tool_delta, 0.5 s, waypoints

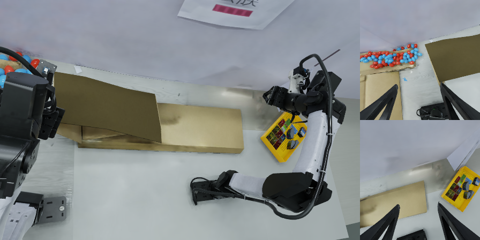R 624 658 363, 10 88 47, 98 0 -20, 71. L -104 611 214, -7 79 61, 96 22 -16, 80. Camera 917, 36 88 32, 93 -38 0

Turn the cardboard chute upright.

R497576552486503524488 L486549488510516527492
